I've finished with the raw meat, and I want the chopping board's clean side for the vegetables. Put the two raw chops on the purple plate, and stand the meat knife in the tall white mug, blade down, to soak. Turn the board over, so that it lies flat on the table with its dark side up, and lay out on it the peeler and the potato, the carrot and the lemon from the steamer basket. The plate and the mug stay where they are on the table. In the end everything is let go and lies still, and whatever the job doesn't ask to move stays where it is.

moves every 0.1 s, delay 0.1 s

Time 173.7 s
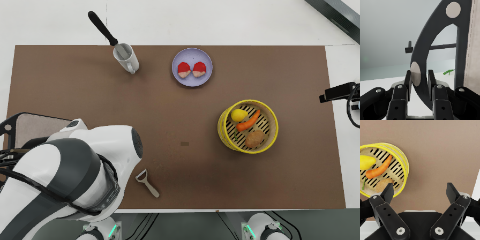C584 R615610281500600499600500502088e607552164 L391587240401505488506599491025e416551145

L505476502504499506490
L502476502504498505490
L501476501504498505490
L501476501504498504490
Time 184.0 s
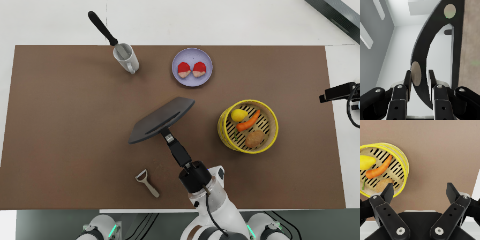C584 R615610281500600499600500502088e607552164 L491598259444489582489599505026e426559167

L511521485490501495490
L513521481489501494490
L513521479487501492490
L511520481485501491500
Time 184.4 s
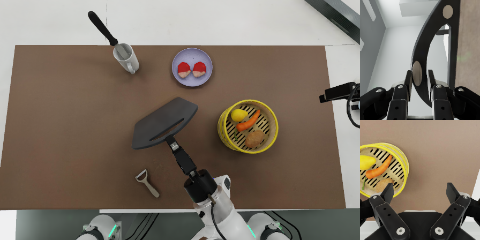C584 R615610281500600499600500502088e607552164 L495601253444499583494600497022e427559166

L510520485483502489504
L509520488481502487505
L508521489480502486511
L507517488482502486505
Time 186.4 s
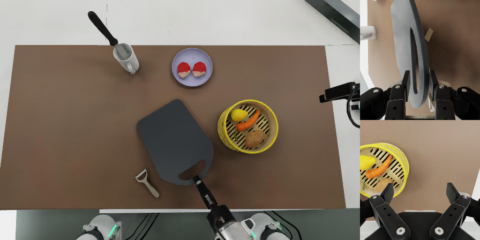C584 R615610281500600499600500502088e607552164 L517648215459567562533574442029e432564172

L504535503505502499500
L504531506505502499500
L503533508505502498500
L503534509504502498500
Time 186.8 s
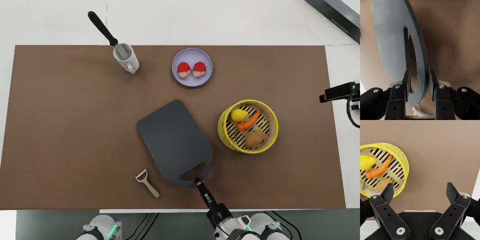C584 R615610281500600499600500502088e607552164 L519662211459570559535571439029e437568176

L501525512505503498500
L500522513503503498500
L500521513502503497500
L500518513502503496500
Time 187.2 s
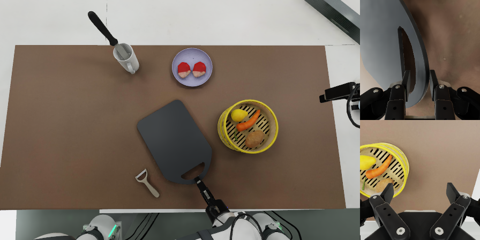C584 R615610281500600499600500502088e607552164 L521673209461574555537567435029e439572179

L500516512502502496500
L501511508502502496500
L502508504502502497500
L504502498503503498500
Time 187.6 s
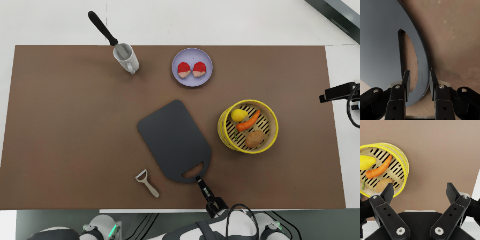C584 R615610281500600499600500502088e607552164 L523678208464578551539562433029e439574181

L506497494502502498500
L508482490501502497500
L509468489499501496500
L507460493498501496500
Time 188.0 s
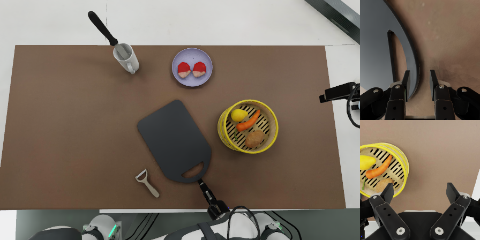C584 R615610281500600499600500502088e607552164 L526678203467581549540559430029e439574181

L503455500499501496500
L495464508
L490474513504502500500
L488485513505503502500
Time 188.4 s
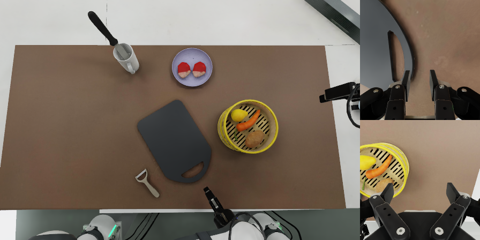C584 R615610281500600499600500502088e607552164 L531669198471586543545552427029e438572180

L489490513505503502500
L489492512505503502500
L489491512505502502500
L489491512506502502500
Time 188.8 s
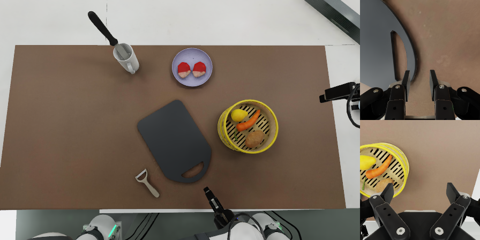C584 R615610281500600499600500502088e607552164 L530668199471586543544552427029e437571180

L491492510505502501500
L494493507505501501500
L498495505504501500500
L500497502
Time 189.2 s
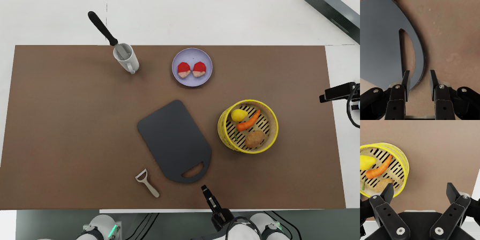C584 R615610281500600499600500502088e607552164 L527667201470583546542555428029e435569178

L502500501
L503502500
L503503499
L503502499
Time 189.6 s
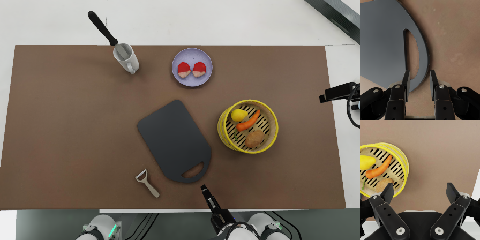C584 R615610281500600499600500502088e607552164 L527666202471583548542556429029e435567176

L503502498
L503502498
L503502499
L503502499
L502501500
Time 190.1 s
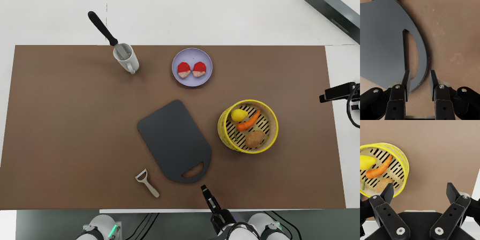C584 R615610281500600499600500502088e607552164 L527666202471583548542557429029e435567176

L502501500
L502501501
R487513496497509501460 L488502500495507505523
R473526491495517502460 L473503499492515510523
R456543486492527504460 L455505497488524515521
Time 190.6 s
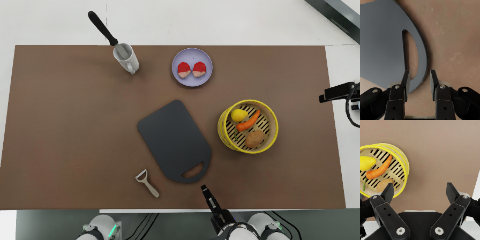C584 R614610281500600498600500498079e607552164 L527666202471582548537556426037e434567176

R444555483490533505474 L439505494486529518509
R440561482490537505489 L428503494485532521500
R440563483490539505500 L422502495487533522500
R443560483490538505500 L421502495488534523500
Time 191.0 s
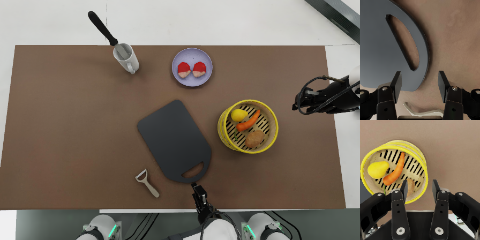C584 R598625276494599488594502465045e605552165 L514668201470585543503545411052e423564178

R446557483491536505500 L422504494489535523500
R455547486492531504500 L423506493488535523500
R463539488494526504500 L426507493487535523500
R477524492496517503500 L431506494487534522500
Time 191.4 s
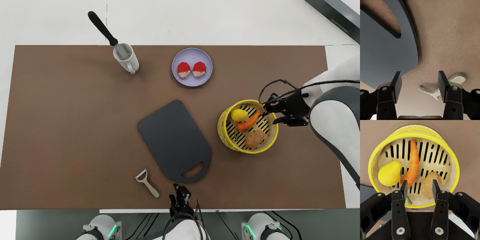C584 R583641271485597482576500435045e604553166 L492669200465583543461529412052e408560176

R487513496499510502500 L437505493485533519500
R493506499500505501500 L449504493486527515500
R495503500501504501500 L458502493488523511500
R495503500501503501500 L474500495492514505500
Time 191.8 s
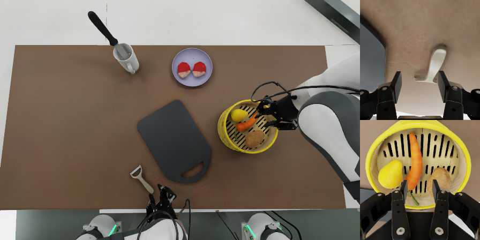C584 R579645269483597481570499429045e603553167 L474671199460581543432505427052e395562180

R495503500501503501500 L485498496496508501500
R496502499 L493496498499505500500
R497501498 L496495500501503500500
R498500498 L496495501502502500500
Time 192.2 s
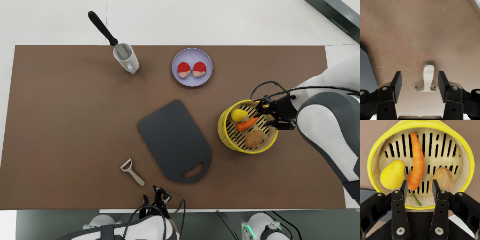C584 R578646270481597482568500427045e603553166 L470672197461583540426498433052e388566184

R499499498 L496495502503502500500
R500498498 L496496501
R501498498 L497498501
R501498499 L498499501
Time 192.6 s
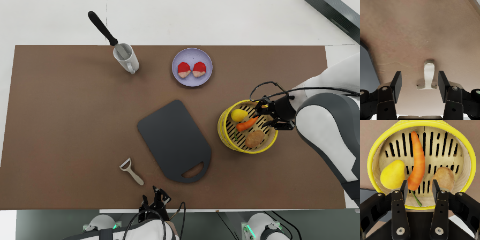C584 R578646269481597482568500427045e603553166 L469671197461581543424499434052e387566184

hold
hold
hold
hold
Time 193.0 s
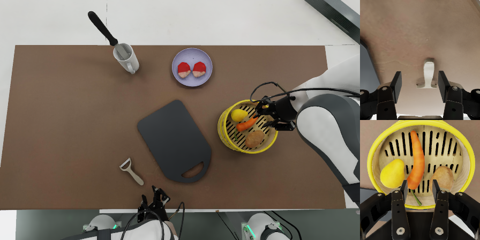C584 R578645269481597482568500427045e603552166 L469670198462581543425499434052e387566183

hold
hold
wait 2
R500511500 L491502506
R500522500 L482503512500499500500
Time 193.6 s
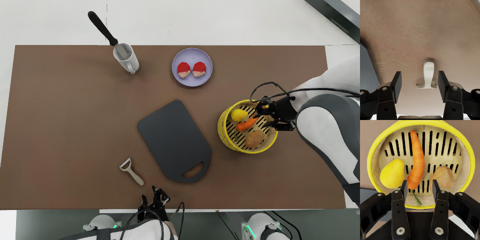C584 R578646269481597482568500427045e603552166 L469670198462582543425499434052e386566184

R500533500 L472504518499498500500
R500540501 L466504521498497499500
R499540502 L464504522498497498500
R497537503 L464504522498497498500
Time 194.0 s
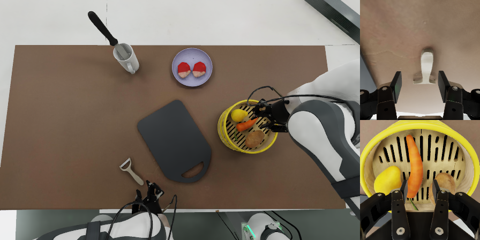C584 R579653268482597483567500426045e603553166 L461671204460580544426499433052e379568183

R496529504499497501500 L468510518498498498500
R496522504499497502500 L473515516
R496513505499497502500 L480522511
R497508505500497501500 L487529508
